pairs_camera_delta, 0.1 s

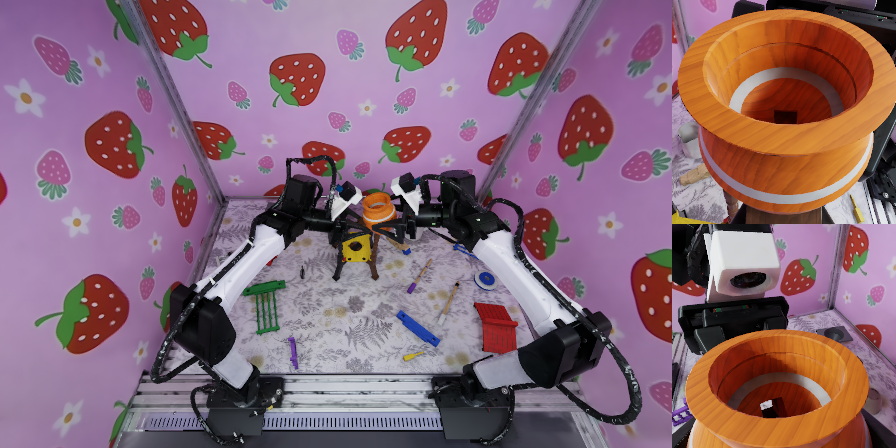R 111 -22 682, -93 -2 36, 27 -71 66, 84. L 70 6 702, 96 13 26, 11 66 -74, 32. Camera 882, -1 -64 -77

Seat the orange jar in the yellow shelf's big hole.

R: position x=-1 y=+0 z=+0 rotation rx=+0.0 ry=-0.1 rz=-0.1 grip=+11 | L: position x=+0 y=-1 z=-2 rotation rx=+0.4 ry=+0.2 rz=-0.3 grip=-32
